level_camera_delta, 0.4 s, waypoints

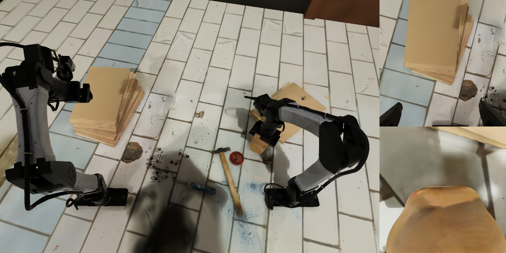R 312 878 434, 1 100 -3, 81 -2 -58, 70. L -397 615 479, 0 89 46, 100 -1 1, 92. Camera 932, 0 86 50, 100 0 0

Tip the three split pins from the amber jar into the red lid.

R498517500495499505495 L500500500
